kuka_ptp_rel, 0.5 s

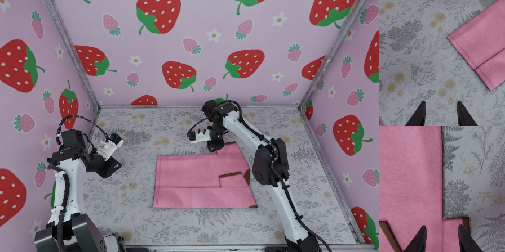R joints 30 143 135 -76 -6 -61, 432 -39 75, 3 14 -99, 100 1 4, 40. L joints 23 74 62 -57 29 53, 289 336 184, 46 -34 -82, -59 -81 0, 39. Camera -127 62 909, 63 0 -77, -1 -100 0

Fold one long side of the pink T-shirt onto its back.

R: PTP_REL {A1 0.27, A2 -0.11, A3 -0.65, A4 0.76, A5 0.01, A6 0.25}
L: PTP_REL {A1 0.00, A2 0.01, A3 0.00, A4 0.00, A5 0.00, A6 -0.42}
L: GRIP(40.0)
